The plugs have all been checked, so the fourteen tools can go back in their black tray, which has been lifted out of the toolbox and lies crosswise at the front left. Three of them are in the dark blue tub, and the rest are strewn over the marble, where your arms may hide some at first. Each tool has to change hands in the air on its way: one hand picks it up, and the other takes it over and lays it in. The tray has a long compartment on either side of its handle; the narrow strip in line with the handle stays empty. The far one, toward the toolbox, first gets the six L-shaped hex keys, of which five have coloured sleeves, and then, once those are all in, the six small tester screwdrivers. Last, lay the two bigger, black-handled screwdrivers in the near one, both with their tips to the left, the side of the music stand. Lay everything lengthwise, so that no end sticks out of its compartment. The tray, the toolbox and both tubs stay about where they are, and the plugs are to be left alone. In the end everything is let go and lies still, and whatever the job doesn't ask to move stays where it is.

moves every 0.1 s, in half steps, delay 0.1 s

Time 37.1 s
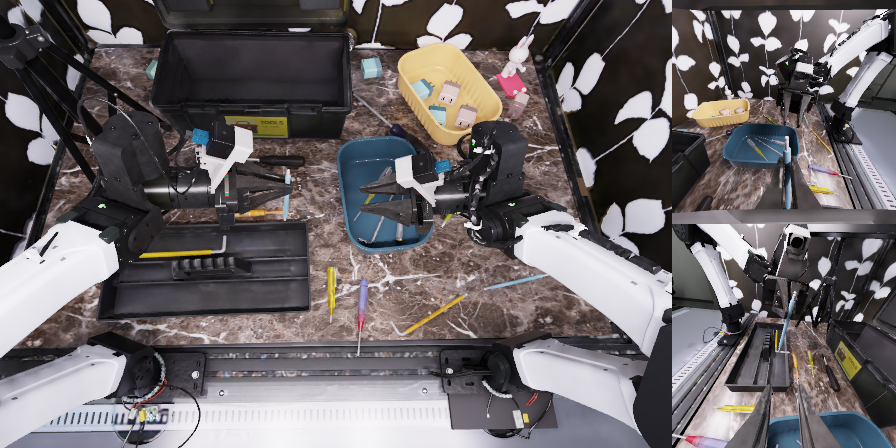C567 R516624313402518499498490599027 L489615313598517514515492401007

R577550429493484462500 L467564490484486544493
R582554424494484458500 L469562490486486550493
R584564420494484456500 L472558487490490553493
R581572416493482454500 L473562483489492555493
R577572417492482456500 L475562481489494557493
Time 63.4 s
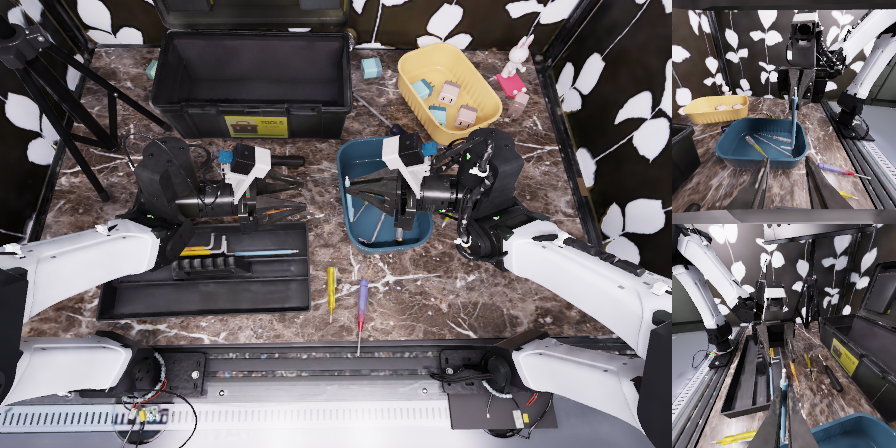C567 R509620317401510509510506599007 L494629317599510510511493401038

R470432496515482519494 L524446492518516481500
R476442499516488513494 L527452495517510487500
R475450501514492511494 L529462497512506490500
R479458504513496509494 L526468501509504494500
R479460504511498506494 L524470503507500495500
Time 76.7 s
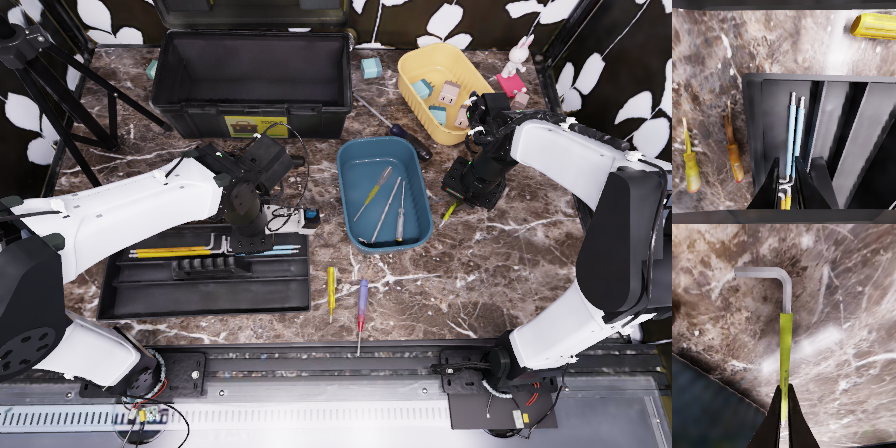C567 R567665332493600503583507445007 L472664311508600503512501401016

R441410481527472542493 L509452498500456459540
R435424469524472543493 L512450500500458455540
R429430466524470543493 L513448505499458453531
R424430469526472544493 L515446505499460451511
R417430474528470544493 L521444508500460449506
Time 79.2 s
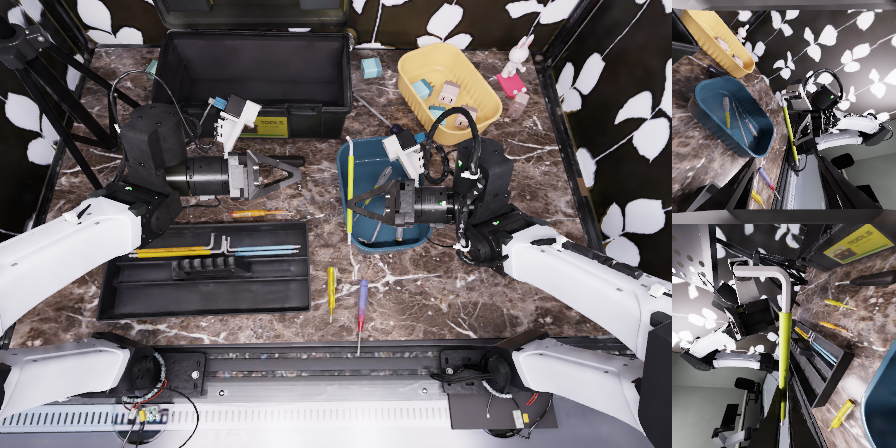C567 R510628313402518508520592534007 L492621322598515513520416450065

R463436483534478535493 L534448490496524469500
R470446484530484526493 L528456491500518478500
R480450488526488521493 L522456492509510483500
R481452492524492515493 L522452492512506488500
R481456494518494512493 L523454496512504490500
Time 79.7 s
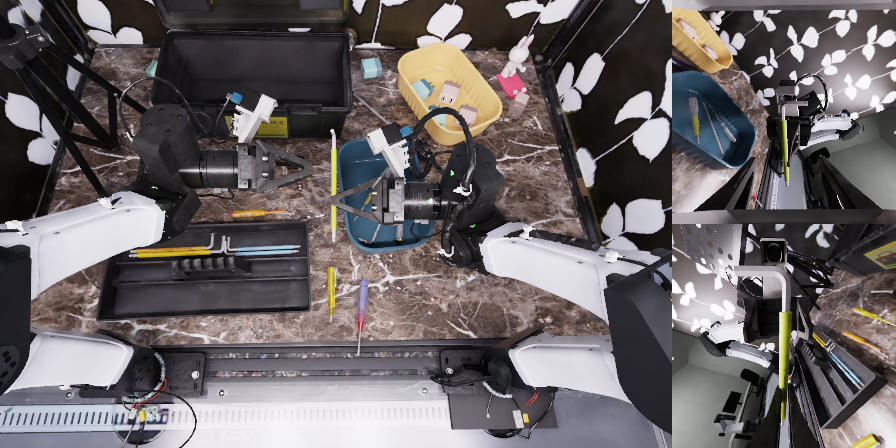C567 R504624312400505501505590543007 L497617321600504502504411455065

R477452494517496509493 L525454499511502494500
R476446497517498509493 L524454503511500494500
R483448503517498509493 L518462503509498496500
R491454506515500509493 L509470506507496495500
R497460506515500509493 L505476505507496495500
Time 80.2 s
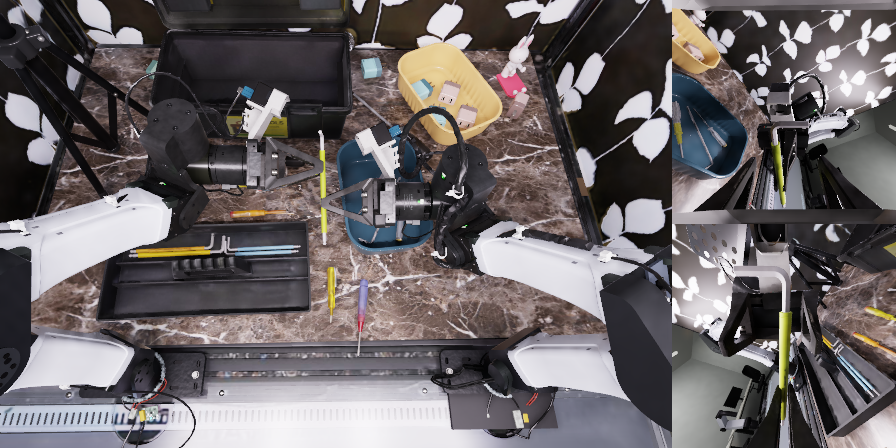C567 R501622310400503498502590544007 L501614320600502499501412453065

R497462504515500507493 L503474505507496495500
R497462504515500507493 L503474505509496496500
R497462504515500507493 L503474505509496496500
R498464502515500507493 L504474503509498496500
R500472500513500507493 L502478500507498495500
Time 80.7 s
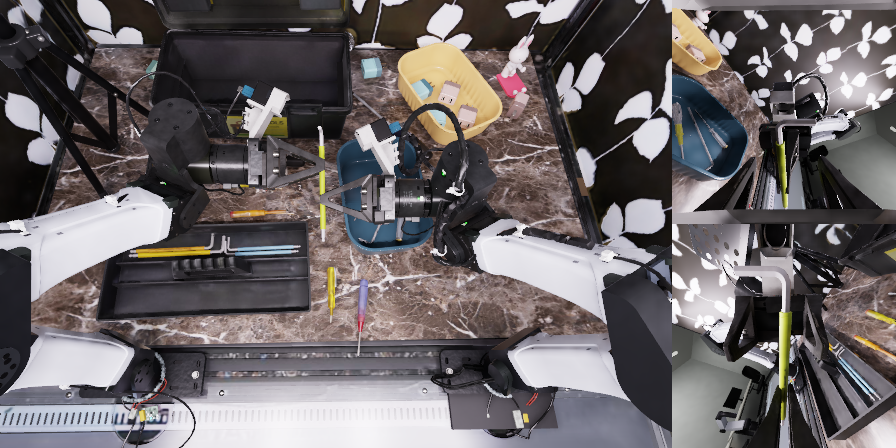C567 R500620311400503499502589545007 L501613321600502500502412453065

R500480498509500506493 L500482498507500497500
R500486498507500503493 L498486498
R500492498 L498490498
R500496500 L498496498
hold
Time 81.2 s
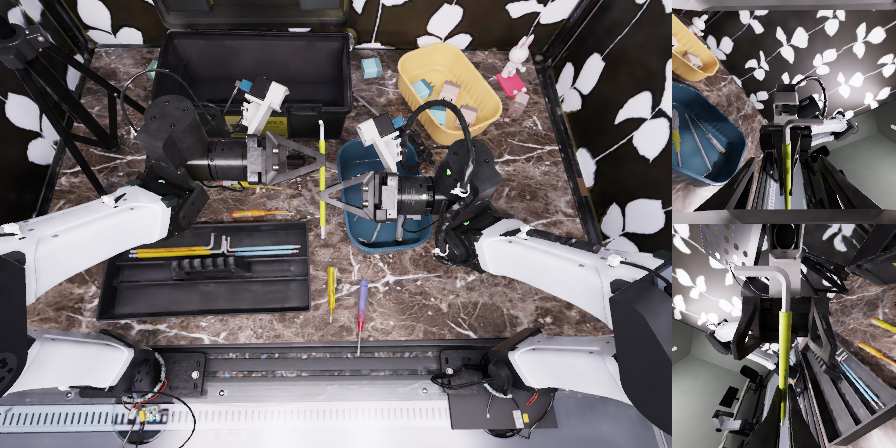C567 R500617311400500499500587549007 L502611321600500501501413451065

hold
hold
hold
L500502500500500500460
L500502500500500500460
L500502502500500500460
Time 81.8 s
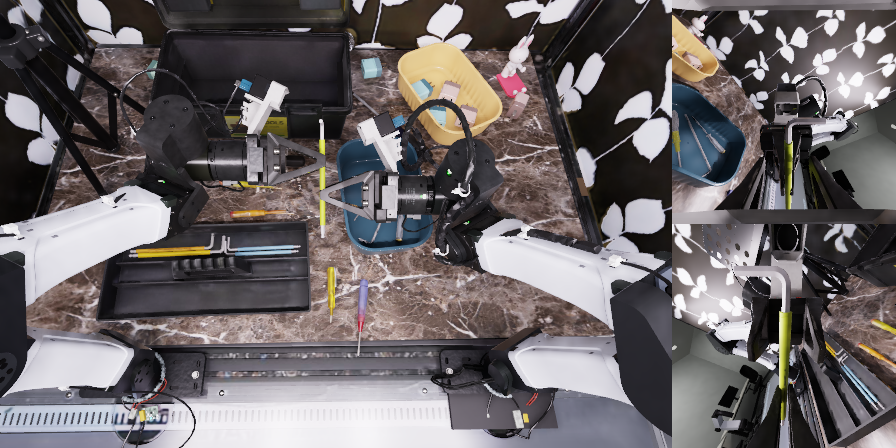C567 R500616311400500499499587550007 L502610321600500501501413450036

L500502500500500500473
L500502502500500500485
L500502502500500500493
L500502502498500500493
L500502502500500500493
R500502500498500500522
R500502500498500500522
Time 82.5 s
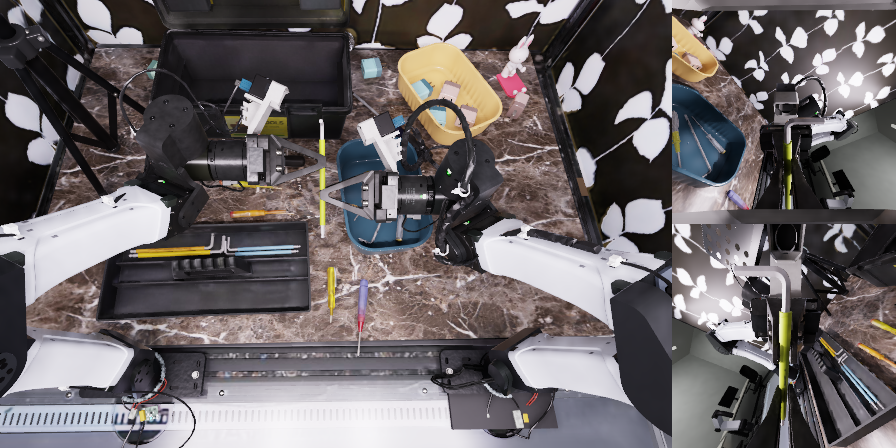C567 R500617311400500499500587550009 L502610321600500501501413450008

R500502500498500500517
hold
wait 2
R516510499 L472508497
R535518500496502497500 L442514493
R539522499495502495500 L437516490
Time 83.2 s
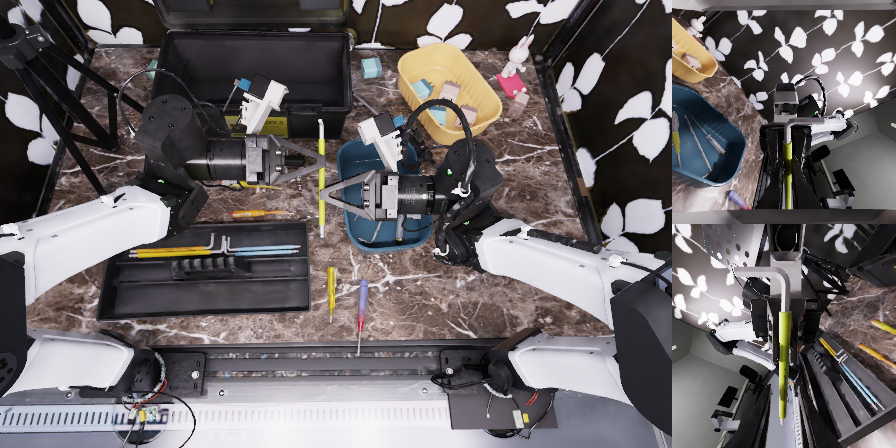C567 R500616311400500499499587550028 L500611321600500501501414450008

R545528498490506490500 L427516486503496505493
R546528495485506483500 L425510479511492508493
R542528492485506483500 L430512481512492510493
R546536495478510477500 L428524480515486519493
R547544497472512474500 L426538480516480525493
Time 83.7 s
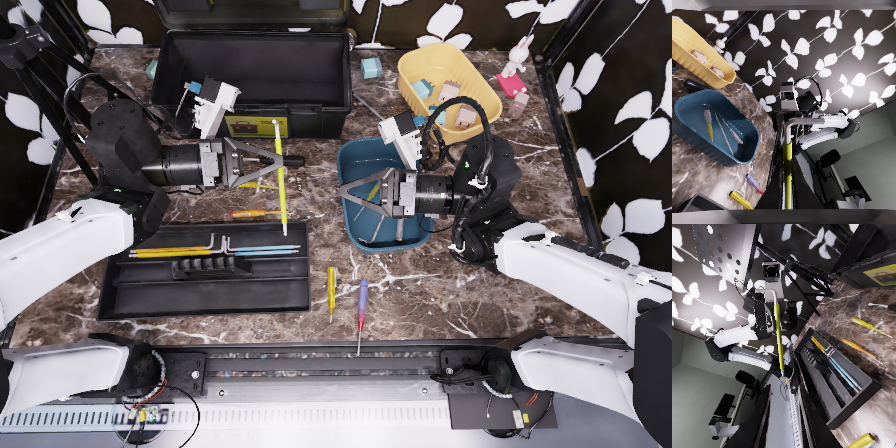C567 R508619313400506505508588546028 L485612322600503510508417444008

R549544499471516470493 L419548474516476534493
R548542503471518468493 L418552472517476538493
R544544504471518468500 L422562471512480543493
R542550506470518466500 L425558476512482545493
R540552504470518466500 L428556472513486549493
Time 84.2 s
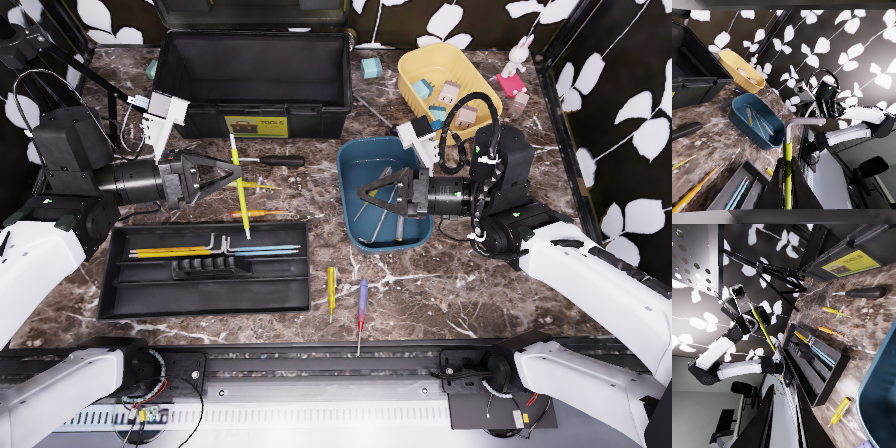C567 R515624315404523514526591532022 L469616320594519528533431436008

R538550501472518464500 L431556468515490552493
R536548501472520464500 L433558465512496553493
R535548500472520464500 L437556466512500553493
R533546500474520465500 L443556467510504555493
R531548498474520465500 L447554468508506554493
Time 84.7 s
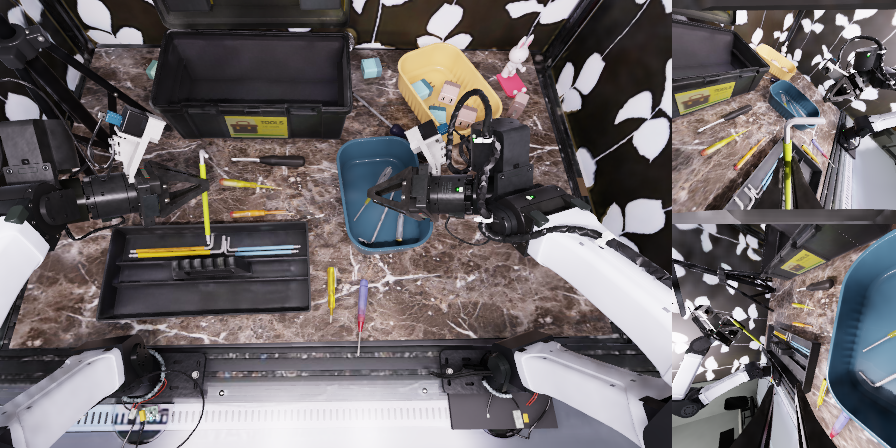C567 R520630318412544520547587515022 L455625319581543539557454432008

R529550497473520462500 L453552469506510556493
R527550497471518462500 L455550469506512556493
R523548494471518462500 L461548472504514556493
R524546492471518462500 L462548472502516555493
R523544488471518462500 L466544473498518553493
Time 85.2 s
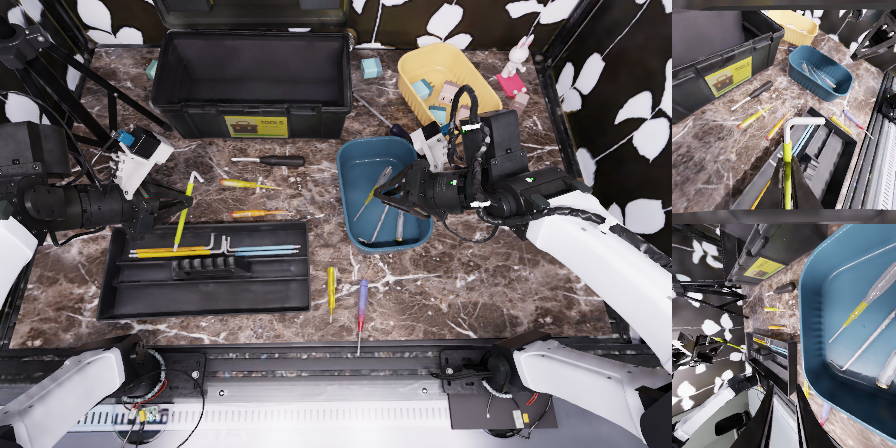C567 R524636320426564523565576499022 L447633316564565540565481426008

R523544488471520462500 L470542474496522552493
R523542486471520460500 L474540475492524551493
R523542484473520460500 L477542473490526551493
R523538484473520460500 L479540474488528551493
R525538484473520458500 L479538474487528548493
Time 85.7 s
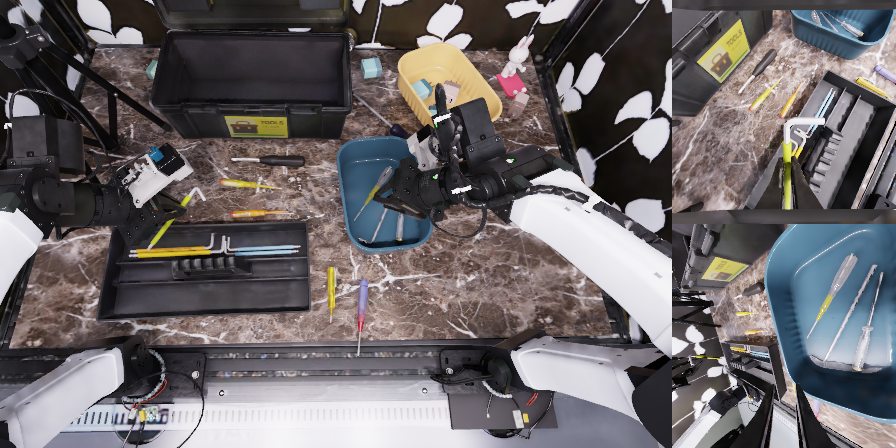C567 R525641321444580521579559484022 L442640315545583534557503418008

R525536484473518458500 L481536474483530548493
R528536481473518458500 L481534474481532545493
R528534479472518456500 L481532472479532545493
R529532477472518456500 L481530470480534543493
R529530477474518454500 L481528470476536542493
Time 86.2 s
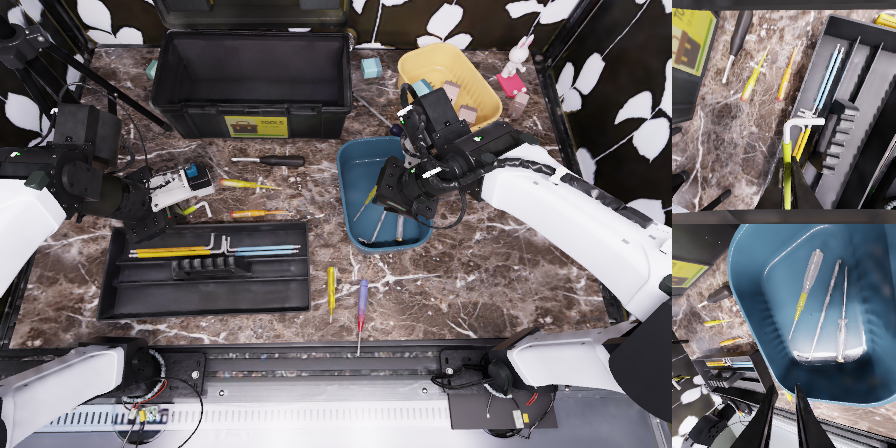C567 R525645322464592515588538472022 L440646315526594522536511408008

R534528474474516454500 L482526468474536540493
R534526474474516452500 L483524472472538539493
R531524475474516452500 L485522471471538537493
R527526477477514459500 L487528473474528530493
R527526475480512466500 L487530473480518521493
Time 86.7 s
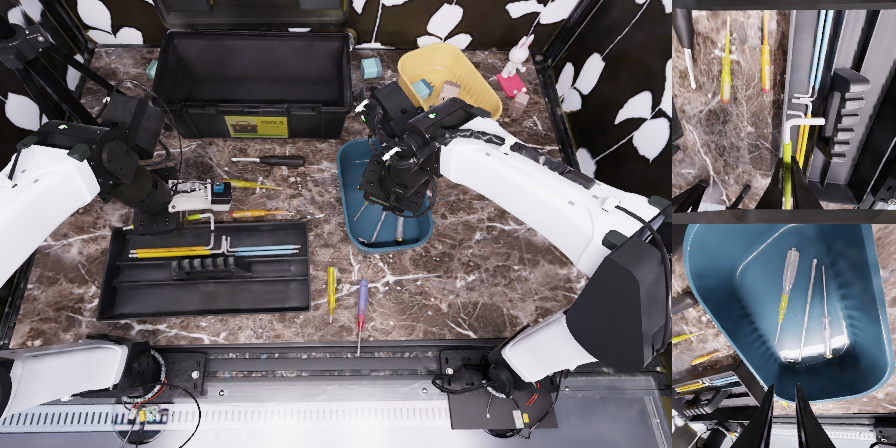C567 R525649323486599508592516464022 L440651315508599509511508401008

R530522473483510472500 L487524471483510513493
R527518475486506479500 L489524471486506510493
R525516478488504486500 L494526468484502507493
R522518480490504488500 L494530466485502505493
R522516480490504488500 L495526464485500505493
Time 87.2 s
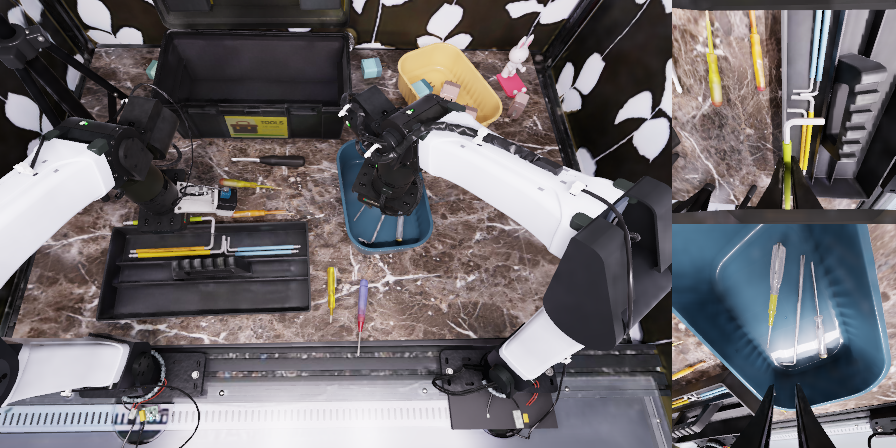C567 R525652322495600504592506460022 L439654316502600506505506400008

R523520478490504488500 L493526464485500505493
R523524476490502488500 L495526464485500503493
R523526476490502490500 L493528462485500503493
R525526474488502488500 L493524462485500503493
R523522474488502488500 L495518464485500503493
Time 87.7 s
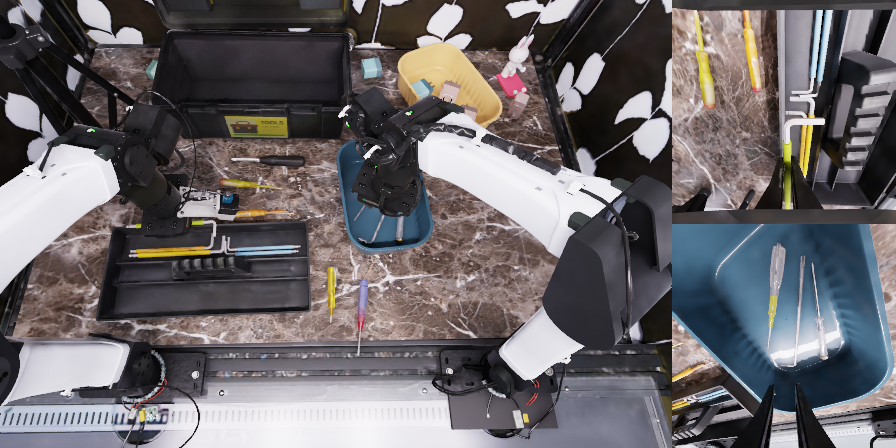C567 R525652322495600505591506460022 L439657315502600506505506400008

R523520476490502488500 L494512466485500503493
R523518476490502490500 L494512466485500503493
R523518474490502490500 L495512464485500503493
R523518474488502488500 L495512464485500503493
R521514477490502490500 L496510469487500504493
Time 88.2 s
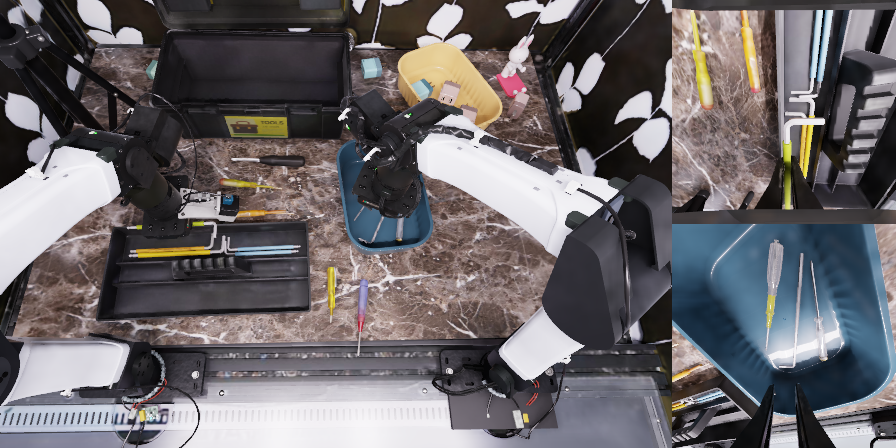C567 R526654322496600504591505460022 L439658315502600506505506400008

R516508483493502493500 L497506475489500502493
R510504488495502495500 L497504483493500503493
R507502493 L498502491
hold
hold
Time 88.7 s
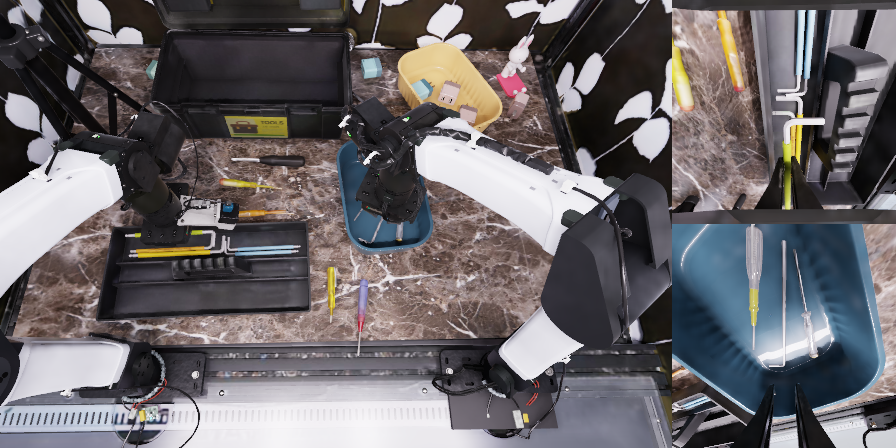C567 R528655319500600500591500459022 L438659311500600501504501400008

hold
hold
R495528505 L501518506
R490558508 L502538511
R490566510 L502544513
R490564510 L504542513
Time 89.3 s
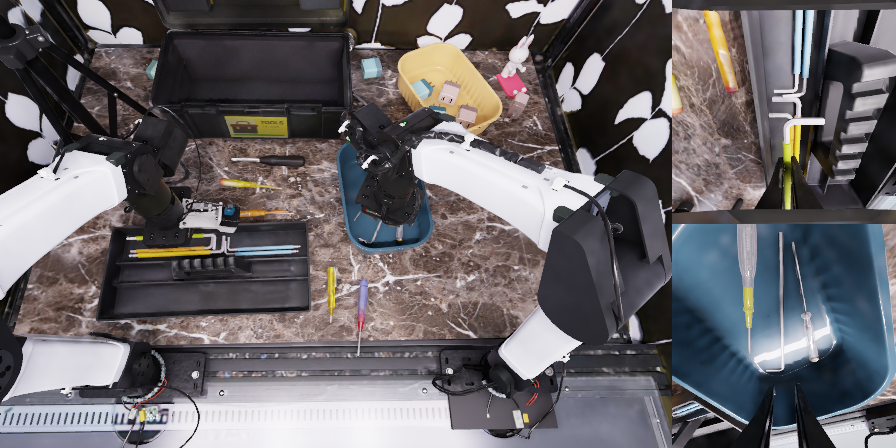C567 R529660319501600498591498459022 L438662310500600498504498400008

R490552512505498505500 L503538515507498497493
R490542510507498505500 L504532513507498497493
R492538509505498505500 L502526511507498497493
R492530511505498505500 L502516513509498498493
R492524511505498505500 L502510511507498497493
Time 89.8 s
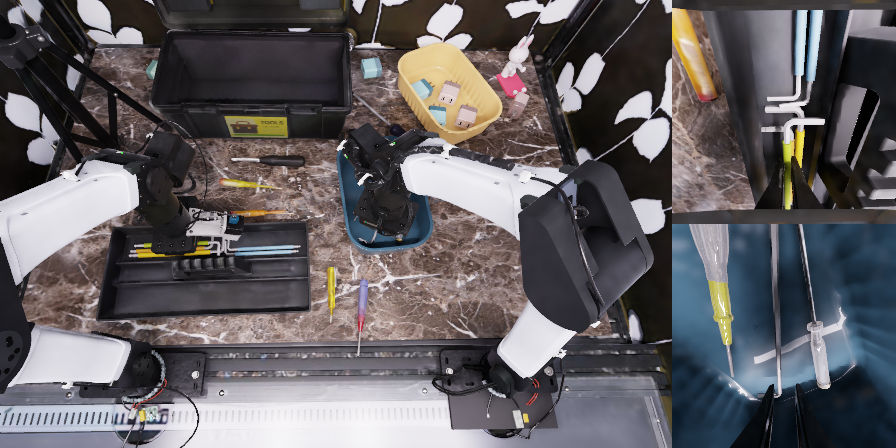C567 R529670318502600498591497458022 L438669310499600497504497400008

R492520509505500505500 L502504511507498497493
R495520505 L502502511
R495514505 L502500509
R495510505 L502500509
R495508505 L502500509
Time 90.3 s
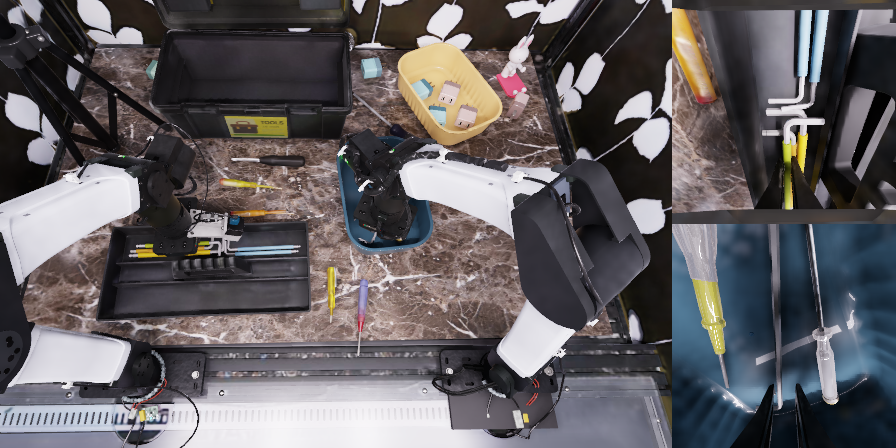C567 R529672318501600499591499458022 L438670310500600499504499400008

R495508507 L502500509
R495508507 L501500506
R495508507
R495508505502498502478 L502500500500500500514
R495506503502498502478 L502498500500500500509
